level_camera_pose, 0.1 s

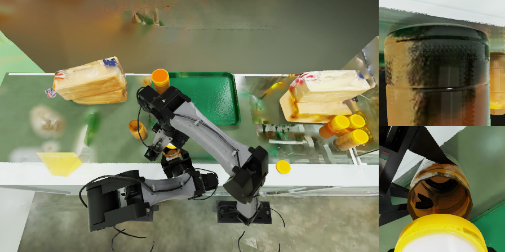R -48 639 220, -1 100 0, -81 -1 58, 69. L -57 735 194, -35 45 82, -92 0 -39, 61. Camera 813, 2 92 39, 100 -2 0
R488660305499600500419499558069 L486684299465545582408500461061

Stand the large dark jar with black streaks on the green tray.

R488661305500600499418500558028 L486684298465544582408499461020
